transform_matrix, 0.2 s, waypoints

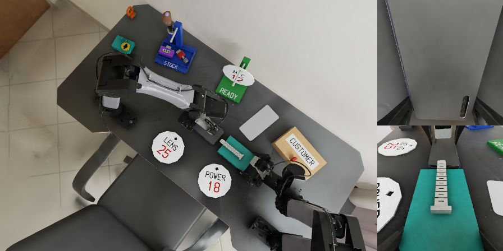R 165 -147 18, 1 89 -45, 100 -2 0, 82. L 176 127 16, 1 1 -100, -100 3 -1, 76. Camera -6 7 952, 15 12 -98, 63 -78 0
right matrix: 0.011 1.000 0.014 0.165 0.447 -0.017 0.894 -0.147 0.894 -0.004 -0.447 0.018; gripper: 0.082
left matrix: -0.026 -1.000 0.009 0.176 -1.000 0.026 0.010 0.127 -0.011 -0.008 -1.000 0.016; gripper: 0.076

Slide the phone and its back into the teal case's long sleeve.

right gripper: 0.065
left matrix: -0.025 -1.000 0.008 0.175 -1.000 0.025 -0.005 0.121 0.005 -0.008 -1.000 0.019; gripper: 0.065
